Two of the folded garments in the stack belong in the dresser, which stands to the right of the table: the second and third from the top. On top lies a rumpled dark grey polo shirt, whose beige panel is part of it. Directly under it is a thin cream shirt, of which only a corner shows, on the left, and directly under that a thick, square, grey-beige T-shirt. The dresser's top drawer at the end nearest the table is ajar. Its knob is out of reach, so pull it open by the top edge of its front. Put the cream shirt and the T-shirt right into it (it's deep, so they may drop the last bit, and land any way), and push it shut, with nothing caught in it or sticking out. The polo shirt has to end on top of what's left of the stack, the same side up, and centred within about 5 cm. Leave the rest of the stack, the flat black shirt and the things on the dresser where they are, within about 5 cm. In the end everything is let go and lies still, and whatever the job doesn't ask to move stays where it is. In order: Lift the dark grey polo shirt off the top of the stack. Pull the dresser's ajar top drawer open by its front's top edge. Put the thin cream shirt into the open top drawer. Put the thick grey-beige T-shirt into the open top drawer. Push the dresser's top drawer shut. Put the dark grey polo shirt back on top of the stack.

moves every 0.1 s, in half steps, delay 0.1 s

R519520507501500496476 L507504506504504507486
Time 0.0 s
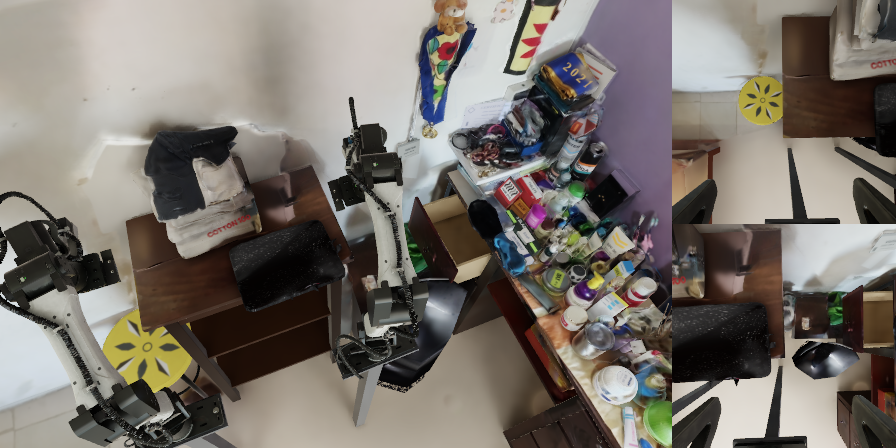C558 R513718407485589543595500532094 L375716354484587547594499534094

R537540515502500492476 L511506513507510514486
R571576530506500485488 L521510524514518528492
R595590542513498479500 L528500536523526543500
R607596551518496476500 L529494542530530553500
R610592562524492471500 L521488548533530558500
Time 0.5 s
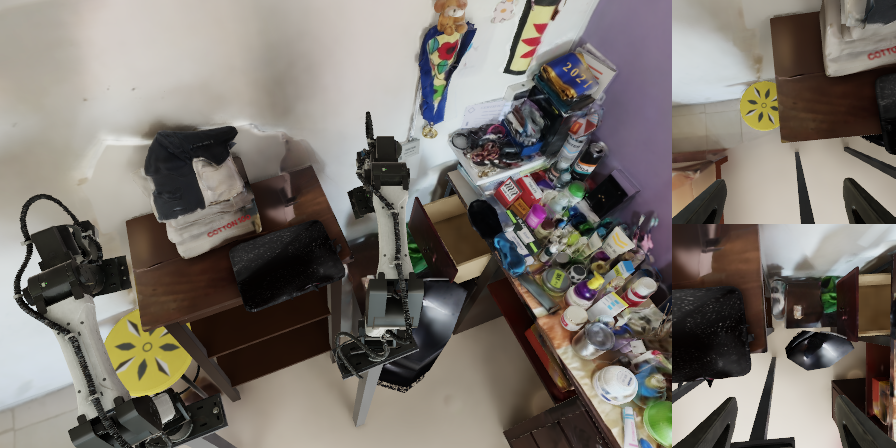C558 R526737409493593537596496529070 L382723357481583552597510521081

R612590571526490469500 L514484553535528558500
R615590576527490467500 L513482557537528559500
R617594578525492467500 L514480559537528559500
R619602579521492466500 L517476558539528559500
R615608576519492465500 L517472558541528559500
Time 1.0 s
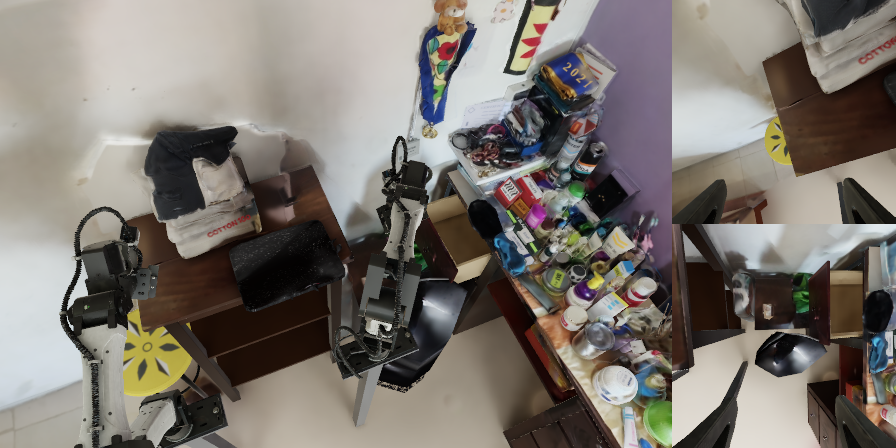C558 R548762417506591542594480529070 L389729365472568568593537501081

R614608573517492465500 L517468556542528558500
R607612569514494466500 L519464556543528558500
R603614566511496466500 L523460557544528556500
R598620561506496467500 L527460556544530556500
R596624554504498468500 L530458555546530557500
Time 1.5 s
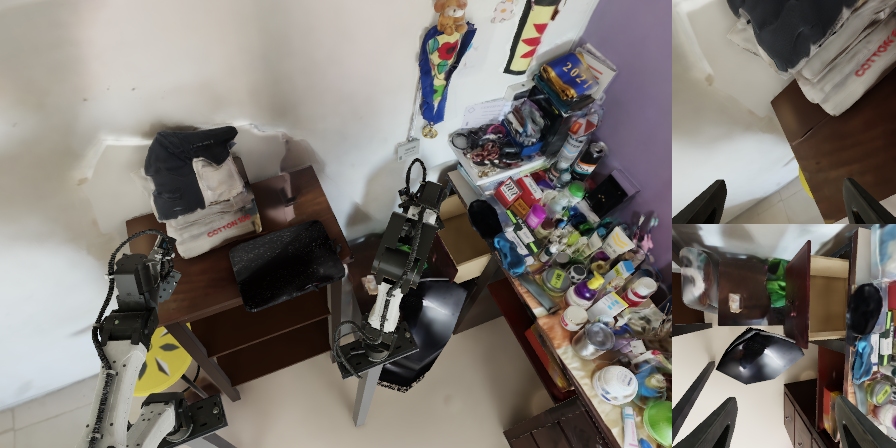C558 R565791426518589541589467532070 L395735373472548583576564488081

R591630547499500469500 L530454553546530555500
R588632544495502468500 L535452552548530555500
R589628549495502468500 L539448553546530555500
R594624554495502468500 L544456554545530552500
R595626550495504468500 L550462556543526552500
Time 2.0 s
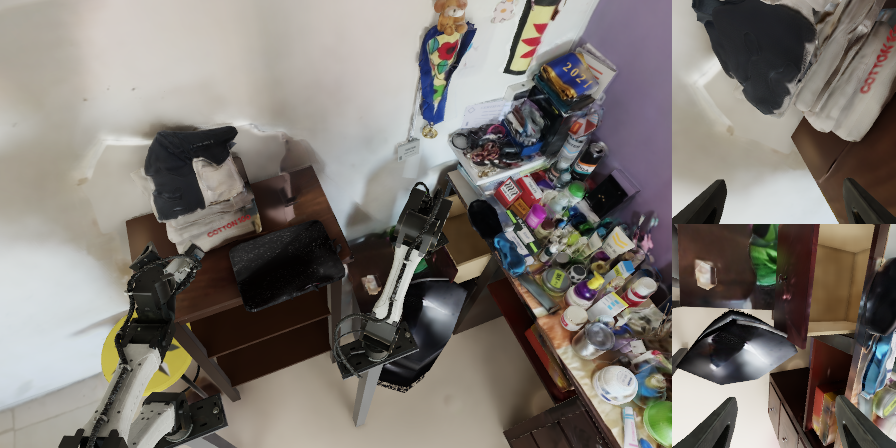C558 R578824429529591531584460537070 L401739382478527594550586487081

R593632541491504469500 L557462553541524549500
R581624532490504473500 L563462553542520547500
R570612523489504477500 L560458550544514546500
R558580516493504480500 L558462549543508543500
R547556511494504484500 L554464548543502543500
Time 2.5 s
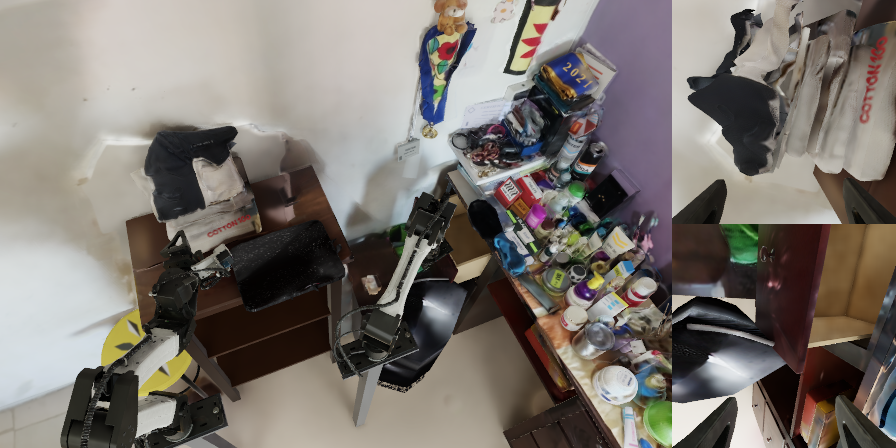C558 R590851435541588524579453539070 L413745394489513599521597490081

R532530504495502488500 L546460540542498537500
R524514502498502491500 L538452536541496533500
R515508498498502493500 L526438529541494525500
R514508495 L519430525539494516500
R512508495 L509430515533494508500
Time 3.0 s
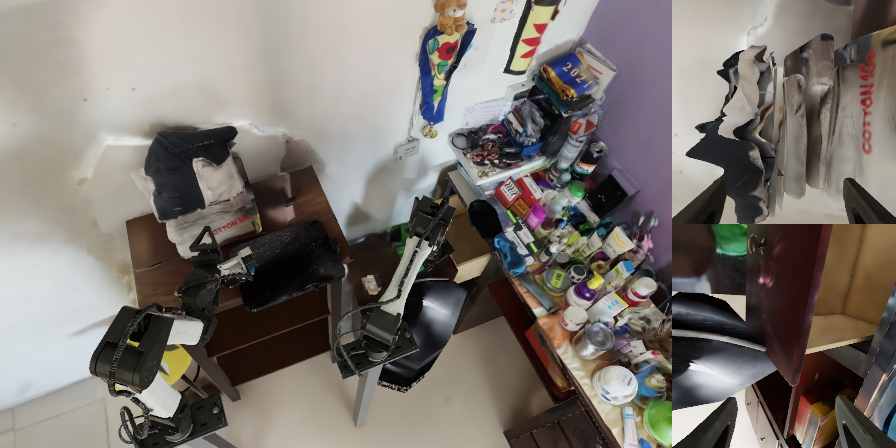C558 R592853437544587523577450540070 L422750400491501600499600499081

R511508497 L504438509526496502500
R509508496 L501446506521496499500
R507506498 L501454506517498498500
R504502499 L502460507515498498500
L503462505515498498500
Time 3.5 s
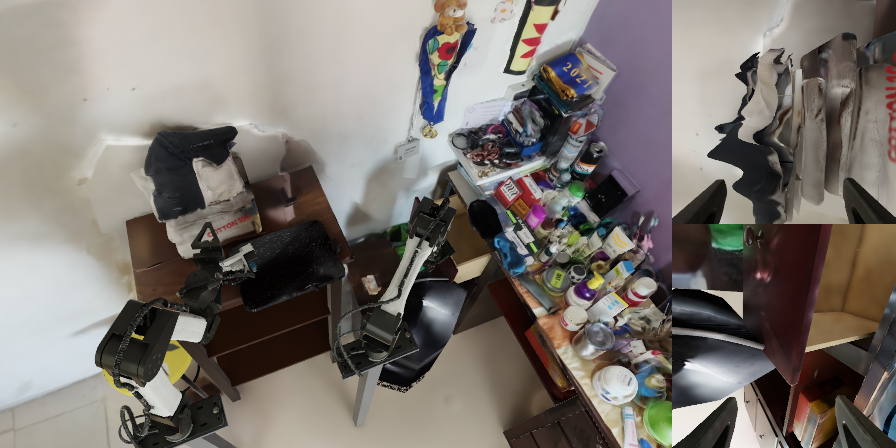C558 R594854436546586522577449539070 L422746401490495599496600505081

L501468504513498497500
L501482502508498500500
L500494500
hold
L500504500
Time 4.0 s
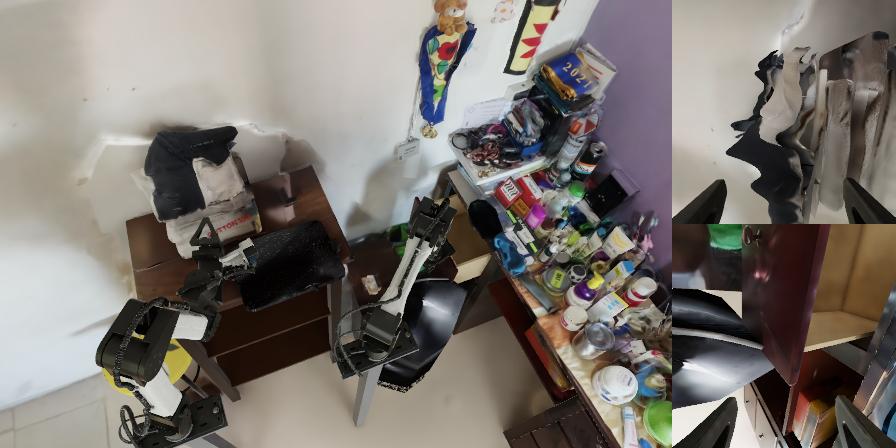C558 R594854436546586522576449539070 L422741402489488599497599512081

L502504500
L502506500
L502504500
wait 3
R511524507 L496498526498504500500
R525546516500500502500 L494494550498506500500
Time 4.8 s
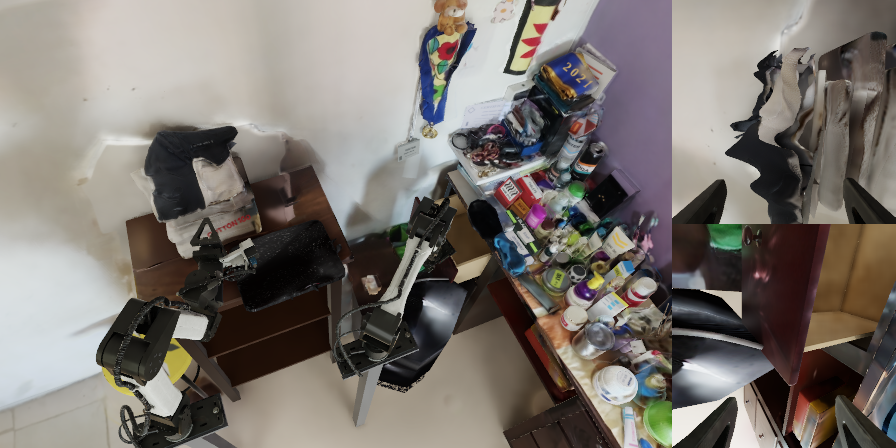C558 R594855437546586523576448539070 L423741402489488599497599512081

R533566518 L492496568498508500500
R529574509494498507500 L491506570494510501500
R518570502492498508500 L495516561492512500500
R512566501491496510500 L501516554490512500500
R506558501491496510500 L503516546490512498500
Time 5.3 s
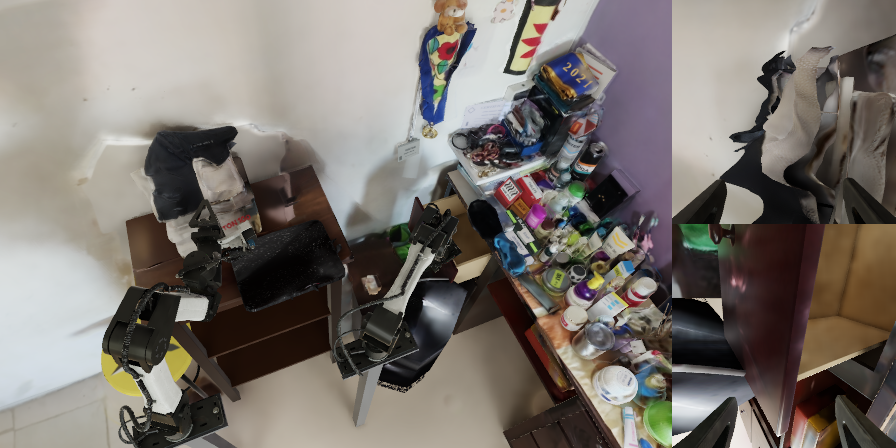C558 R603866442549584523576446537070 L421737414491485598497599515080

R504554499493496511500 L502518544490510498500
R501552496493496511500 L500522543490508500500
R499550496493496511500 L499518547490506500500
R479538487491496512500 L496512534492506498500
R460526480490496516500 L495504521497506497500
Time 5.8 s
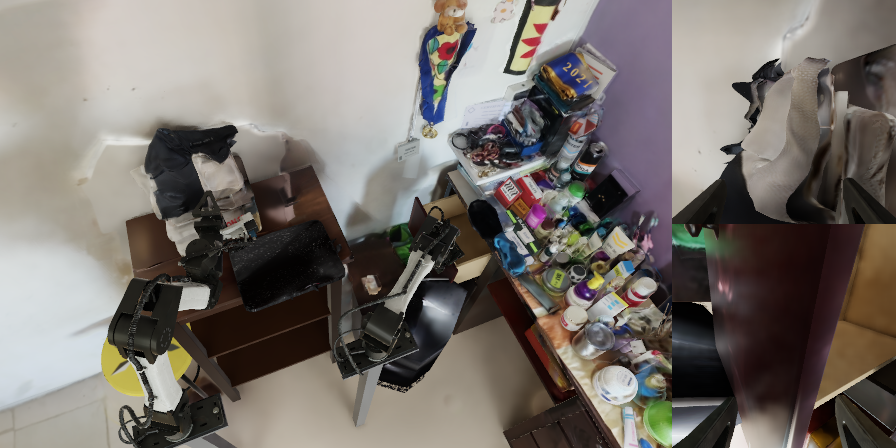C558 R607874444548584523576446537070 L422738421493487599497599513080

R445516474489496518500 L489514510495504497500
R433514471489496520500 L492520506492504498500
R428504474490498522500 L494520507492502498460
R425488488493500521500 L494518507492502498460
R403490483489498526500 L493514504494502499460
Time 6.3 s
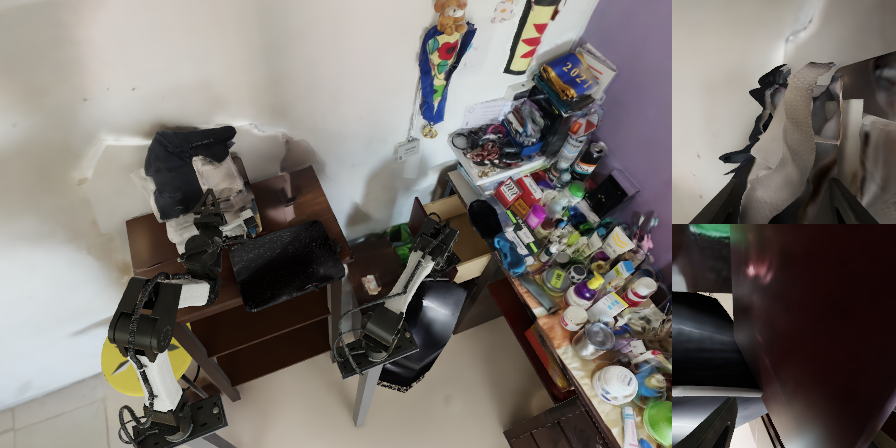C558 R603877438545587520578451538071 L422738422494487599497599512044

R386494476489496528500 L493510502496500499460
R377500474487494530500 L495508503496500499460
R371506471486494532500 L496508501496500499460
R377506472487492530500 L496506501496500499460
R379508472488492530500 L498506501
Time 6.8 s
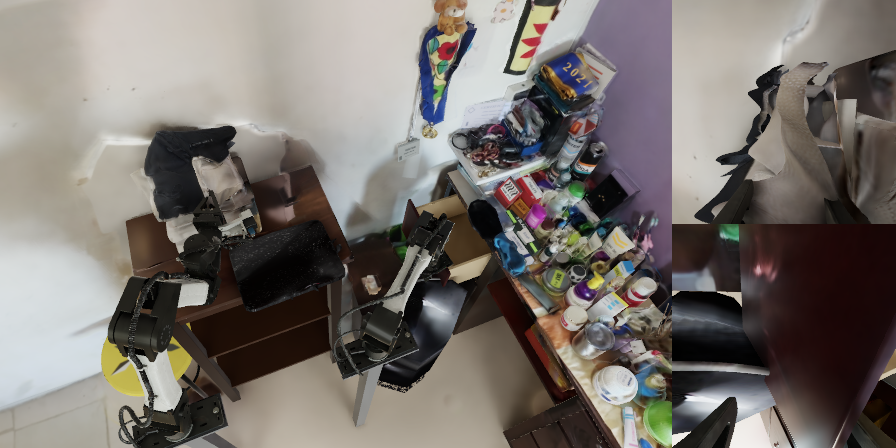C558 R593875435541590516582456538071 L421739423495488599498599512043

R385508474489492528500 L498506501
R388508477489492528500 L498506501
R390508477489490528500 L502498490
R390508477489490528500 L505490479
R400508480489488526500 L505476470
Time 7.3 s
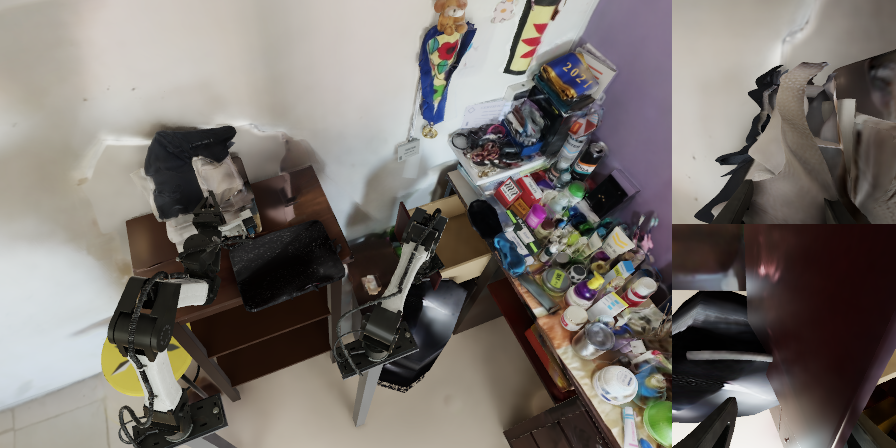C558 R585875432538591514583459537071 L421739423495489599498599511043

R411508484490488524500 L507462463
R434492492492488525500 L506448458
R453474499492488525500 L506432458
R455438499493488519500 L504418458510498500490
R455402497497486514500 L502406457515498499490
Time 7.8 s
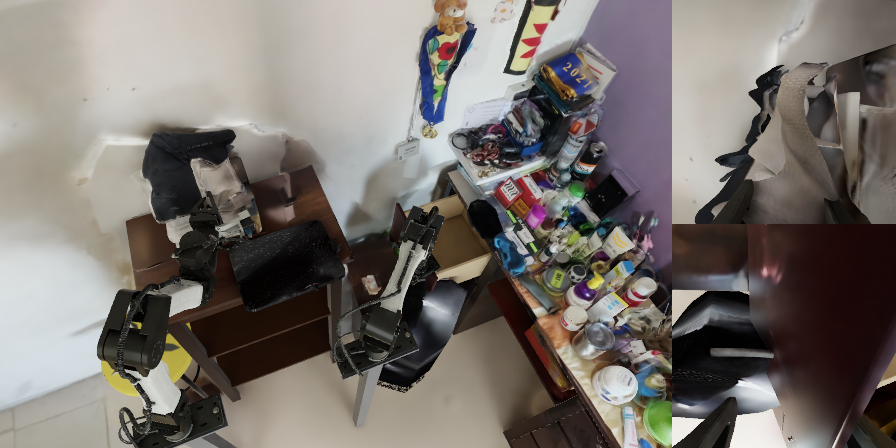C558 R582873431535592514584462538071 L421735419495497600498600503043

R457396500498486508500 L503416464516498500490
R467408510501488502500 L503428470518498500490
R472432514502490500500 L506434477523498499490
R475444508502492500500 L505432479525498500490
R482450508502494500500 L505432479525498500490
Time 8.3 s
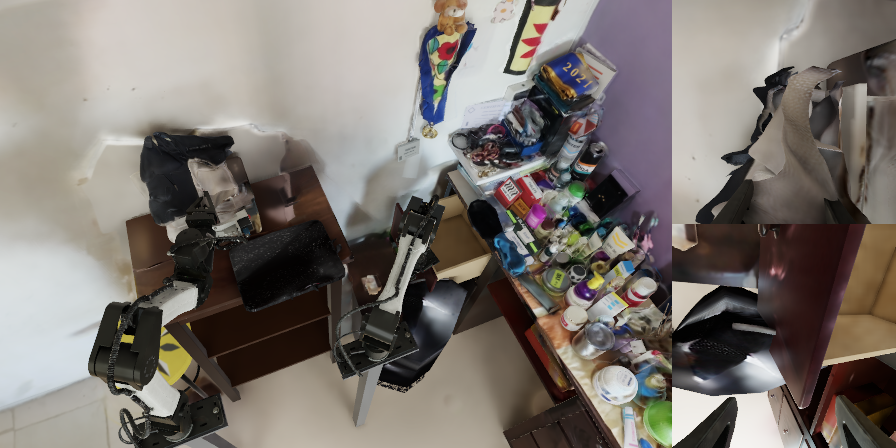C558 R577861429533593514583464543070 L420733417495500600498600500043

R486448515504494499500 L505432479525498500490
R488446522507494498500 L505434479525498500490
R488446522507494498500 L506438483523500499490
R488446522507494498500 L505446489521500499490
R491448520507494498500 L501454494518500500490
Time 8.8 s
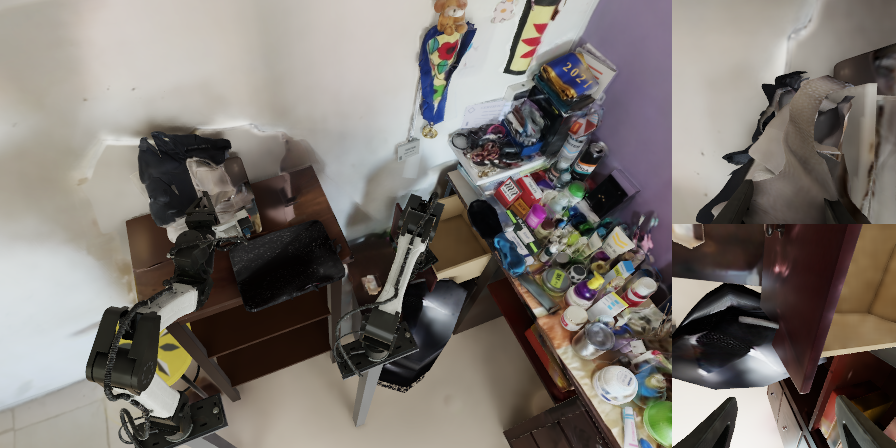C558 R576857428533593514582464544070 L421730415494497600498600503043

R491454518507496498500 L501462496516500500490
R493460519507496498500 L501470496515502499490
R493466519505496497500 L502476499511502498490
R491466518504496499500 L502486499506502499490
R491466518504496499500 L502494500
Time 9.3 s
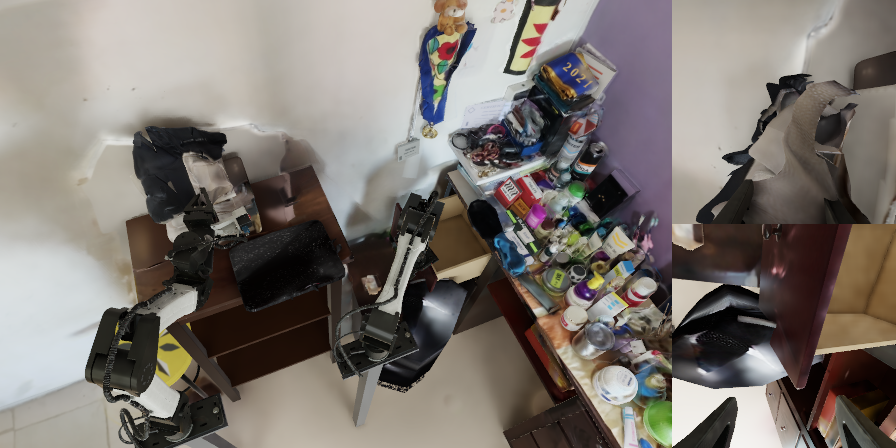C558 R576856428534593515582463544070 L421725415494490599498599510043

R491466518504496499500
R494470517
R497482512
R498496500
R496506491
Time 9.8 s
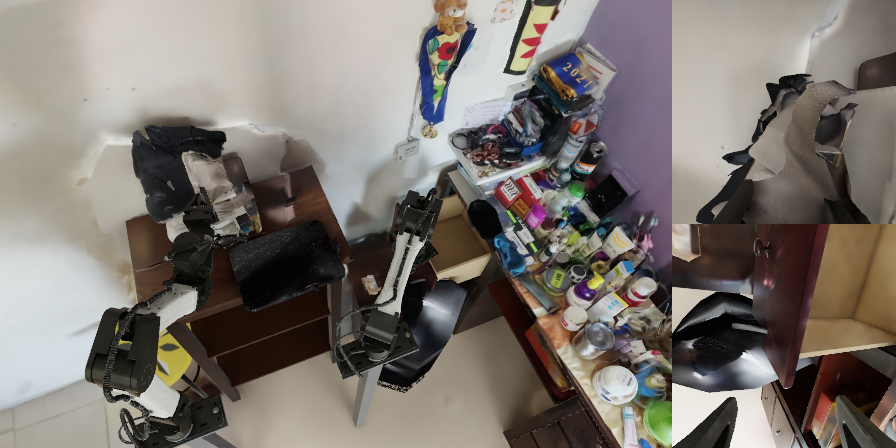C558 R576851432535592519581460544070 L421725415494489599498599511043

R497506489
R496506491
R498506493
R499504496
R499504496
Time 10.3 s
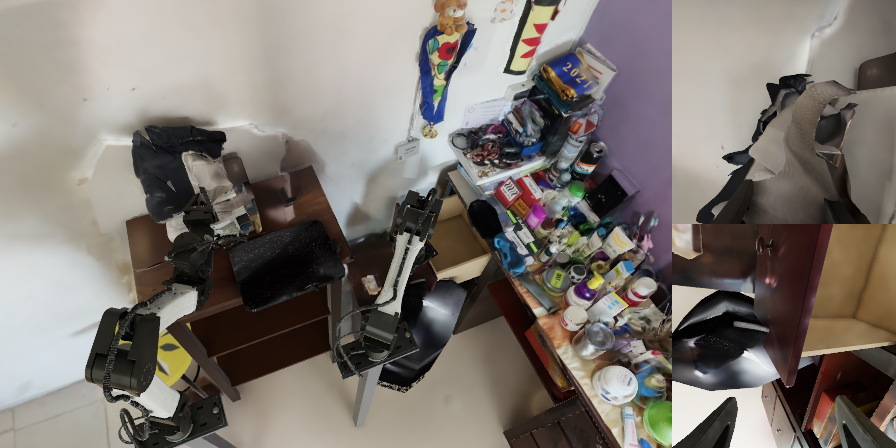C558 R575851431535592518581461544070 L421725415494489599498599511043

R499504498
hold
hold
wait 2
R494474501505494495523 L483498492
R488444499508488492523 L469496484
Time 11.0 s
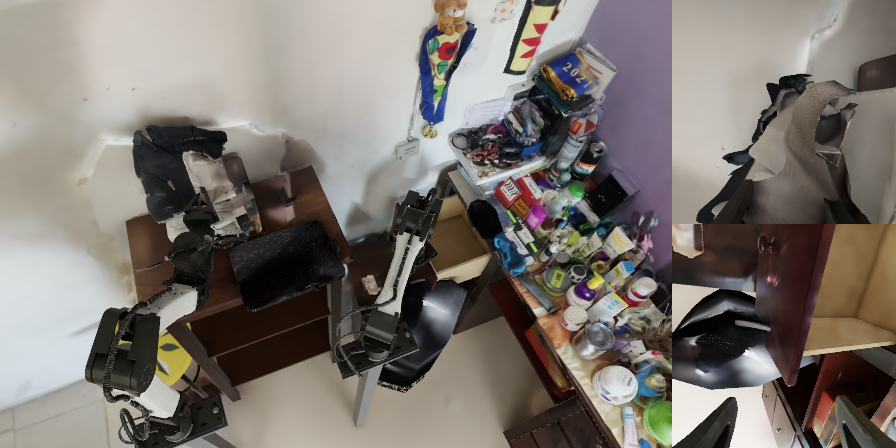C558 R575852430534592517581462545081 L421725415495489599498599511043

R476388504518476484512 L442490467
R476336531533468475500 L414492454
R477304550543462469500 L403496450
R480298557547460466500 L407500450
R478304548543460467500 L416508455495504497490
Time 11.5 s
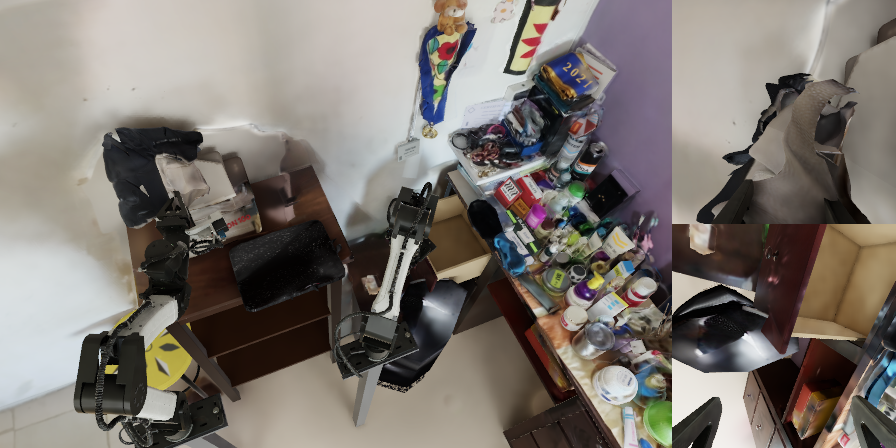C558 R568826426538586533567450554093 L403718406491486599496599514043

R473310537541458467500 L422516456493506496490
R466314531539458468500 L422522456491504496490
R461316525538458470500 L420524458491504496490
R447326522538458472500 L418524457491502494490
R435338513535458476500 L417524459493500494490
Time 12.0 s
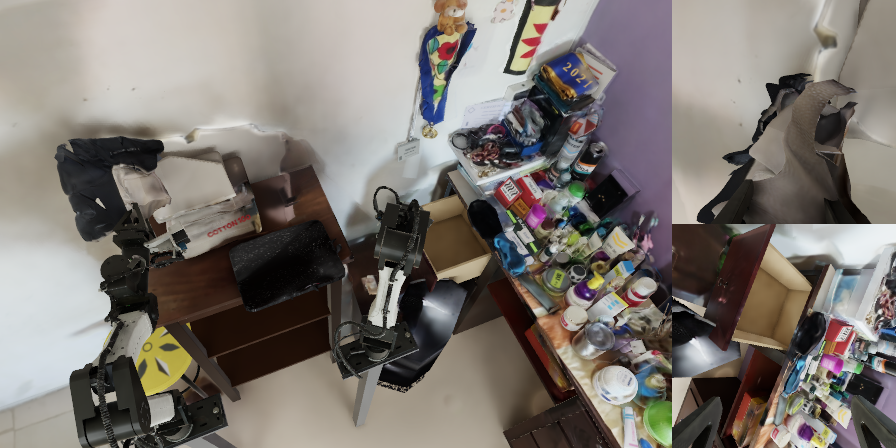C558 R562790429541568561541426554093 L383716396488486598496599514043

R414360499530460479500 L417526459493500494490
R402376488527460482500 L417526459493500494490
R386390478525462483500 L416524457496498493490
R379402472524464487500 L415524459496498493490
R366414465525468490500 L415522461496498493490
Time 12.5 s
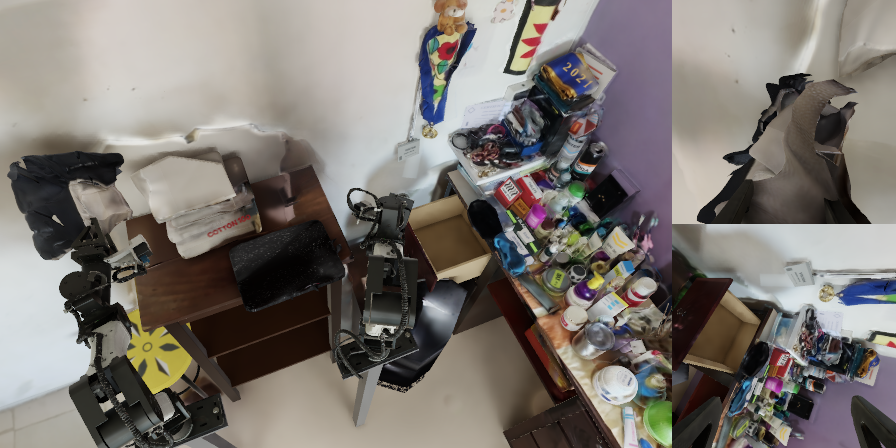C558 R541763427527548584517412545093 L363717386481487597496599512043

R365424461525472490500 L412522464498498493490
R367432455525478492500 L407520467499498494490
R373432456526482494500 L403510468501498496490
R375438455526488496500 L410496472502498499490
R377444455527494500500 L420486474506498501490
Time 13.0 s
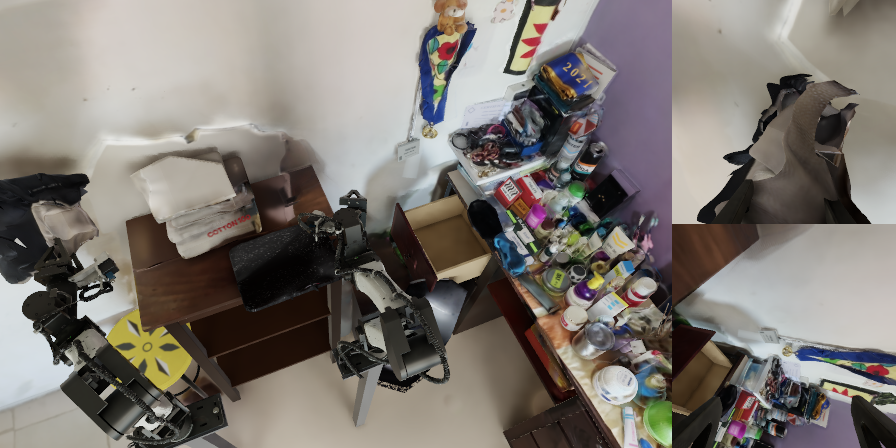C558 R507749419503534594499406534093 L344722376475491596499600509043

R377450455526500502500 L442488484
R376446461529506507500 L455496491502500499490
R370442466530510513500 L469502499
R364434469534514523500 L477504503
R360438468532516528500 L478508505
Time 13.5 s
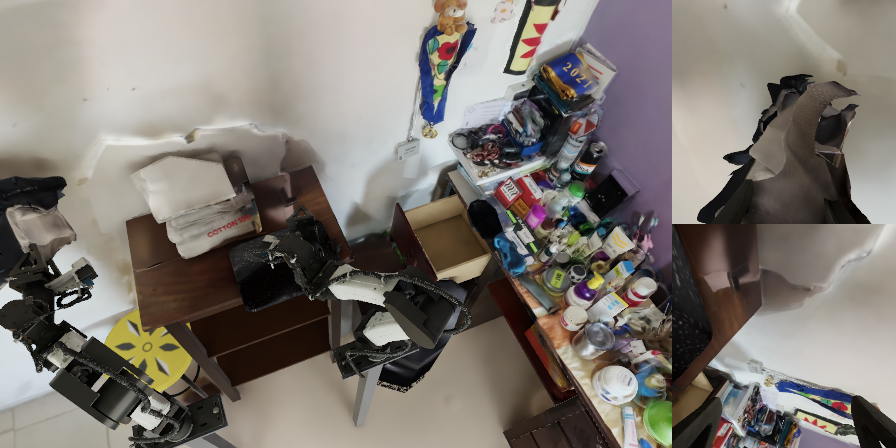C558 R475749407492527596484405525093 L338719373476489596496599511043

R359448463530516530500 L478508505
R357454461527514531500 L476508504
R353460460525514531500 L476508504
R352466464521512530500 L479508503
R351474468520510529500 L485504501
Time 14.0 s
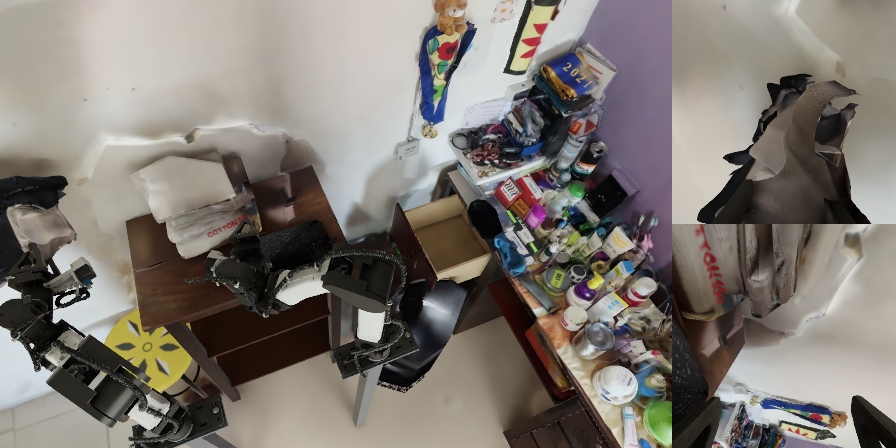C558 R442747398488514598486402513093 L337720373476490597499599510043

R353484476519508525500 L492500500
R352492482518508521500 L494496499
R350500492518506519500 L494496499
R349504496517504516500 L494498499
R366506500515504516500 L496500499
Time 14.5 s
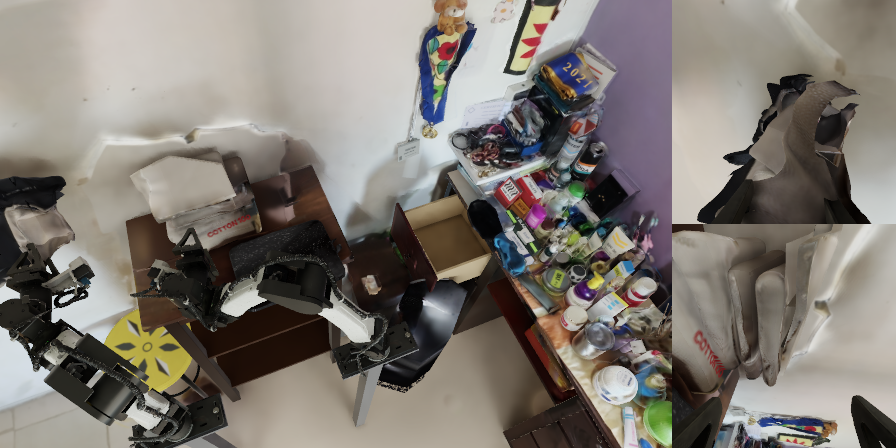C558 R408750394487504599492400503093 L336720373475489596499599511043

R383506500513504514500
R416502498512504511500
R439504497508502510500
R470506495504502507500
R487504495502502509500
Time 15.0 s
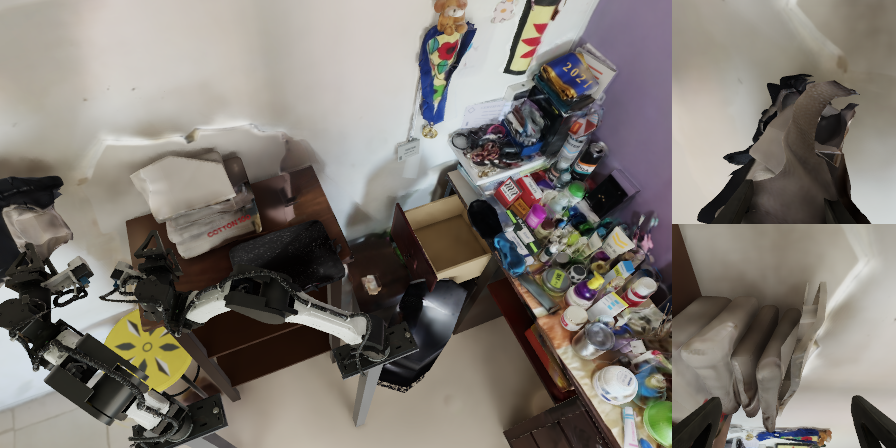C558 R390751395487497599494400496093 L335720373475489596498599511043

R495506495502502509500
R495508495502502511500
R495508495502502511500
R495510495502502511500
R497512495500502508500
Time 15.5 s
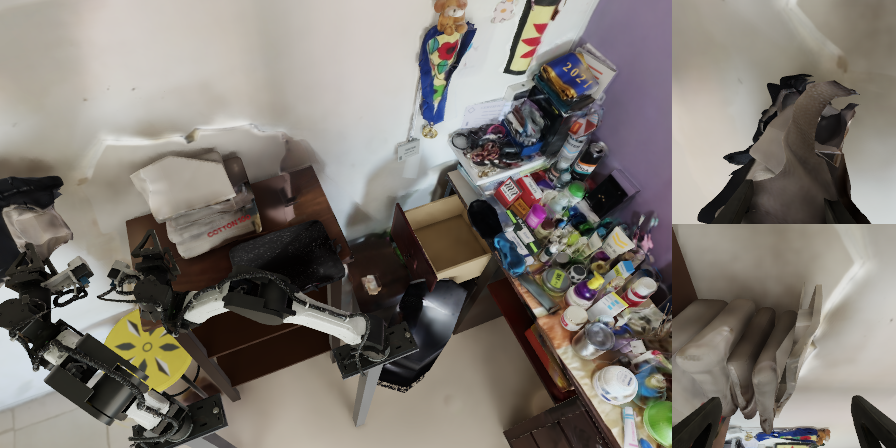C558 R390751395487496599496400495093 L335720373475489596498599511043

R499508496
hold
R500496500
hold
hold
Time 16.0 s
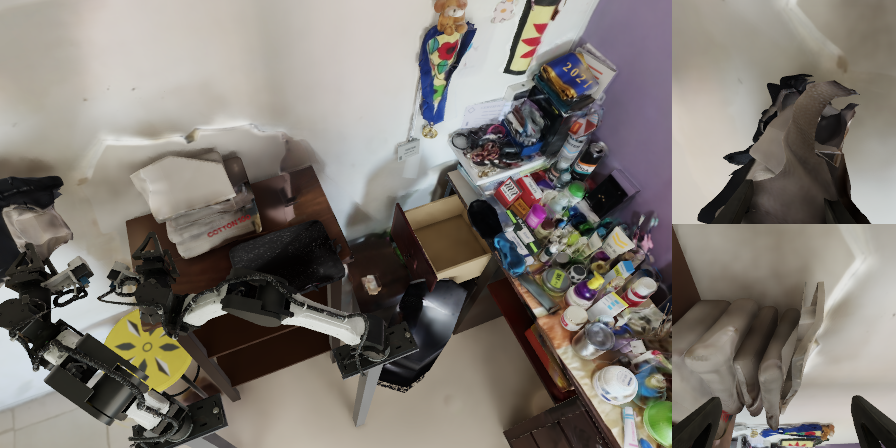C558 R390752394489496599498400495093 L335720373475489596498599511043

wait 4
R495498528504500499500
R490496557508500500500
R487494577513498499500
R489494594513498497500
R491488595514498495500
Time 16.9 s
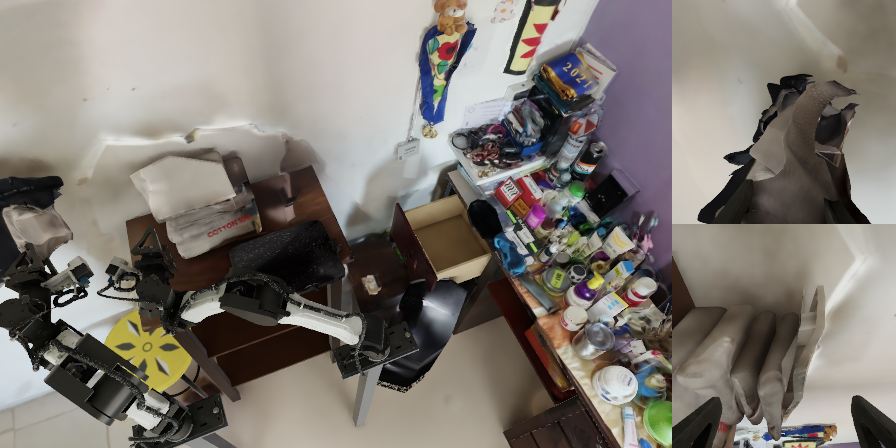C558 R388753402490492599501400492093 L335720373475489596498599511043

R486482581511494497500
R482482566509492496500
R482484557508492494500
R480492555504492491500
R483500560503494488500
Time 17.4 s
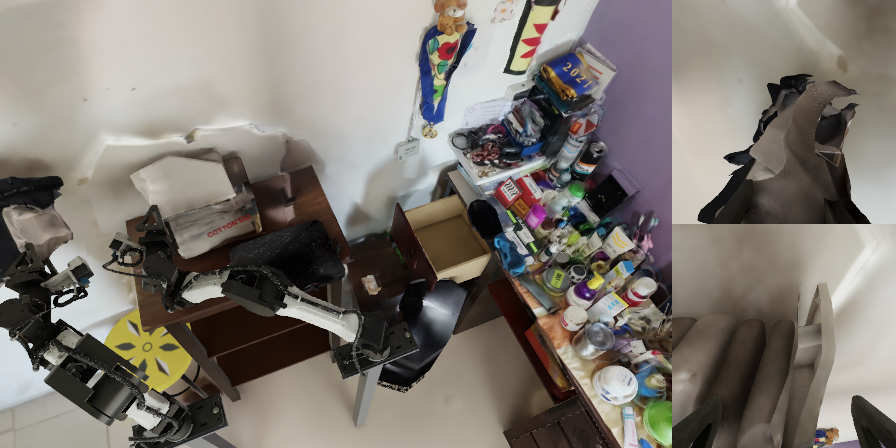C558 R387749415491487599504401488093 L335720373475489596498599511043

R485506546501494488500
R488510530501494488500
R488510514500494490460
R488506507500494490460
R490502508500494492460
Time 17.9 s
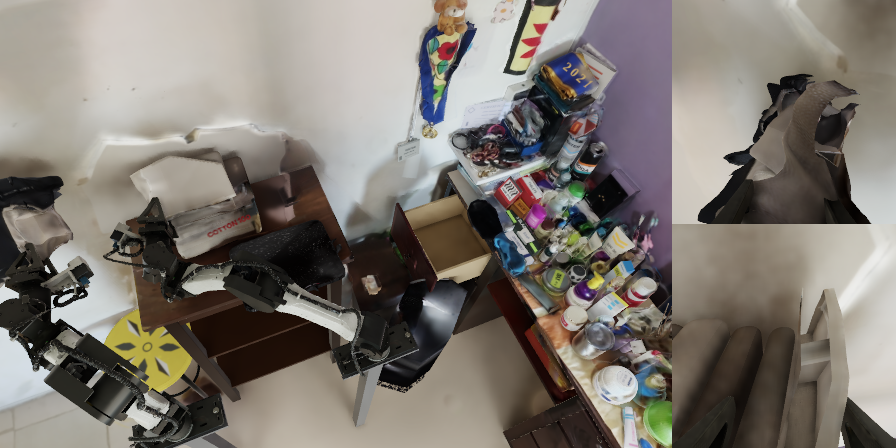C558 R387748420491487599502401488054 L335720373475489596498599511043

R490500508500494492460
R490496506501494494460
R494494507501496494475
R496496507499496494478
R496494507499496494478
